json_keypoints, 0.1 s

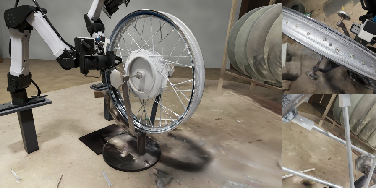R 296 109 459, 4 100 -2, 89 -3 46, 0. L 196 179 684, 72 -41 -56, -69 -46 -55, 92. Camera 947 -460 593, -64 70 -33, 73 68 3
{"right": {"points": [290.9, -11.2, 461.3, 287.3, 108.9, 453.9, 305.1, 108.4, 463.1]}, "left": {"points": [110.2, 227.7, 751.3, 157.6, 152.9, 653.0, 235.3, 204.3, 714.9]}}

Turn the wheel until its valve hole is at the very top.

{"right": {"points": [297.3, -10.2, 479.5, 293.1, 110.0, 473.6, 311.8, 109.4, 480.7]}, "left": {"points": [110.3, 227.7, 751.1, 157.7, 152.8, 652.7, 235.4, 204.2, 714.6]}}
